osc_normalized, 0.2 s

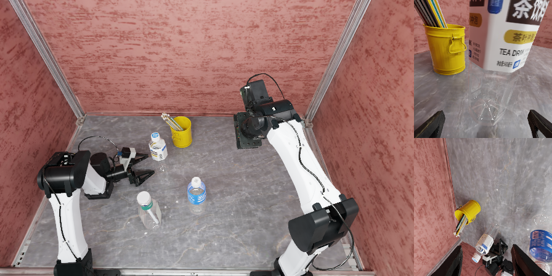R 374 -166 300, 47 21 -86, -86 -10 -50, 55. L 419 177 52, 42 -90 -10, -90 -43 12, 91. Camera -121 -62 886, 63 0 -77, 1 -100 1

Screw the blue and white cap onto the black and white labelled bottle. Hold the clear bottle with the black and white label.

[0.000, 0.000, 0.000, 0.000, 0.000, 0.000, -0.21, -0.046, 0.111, -0.012, -0.007, 0.022, 0.047, -1.00]
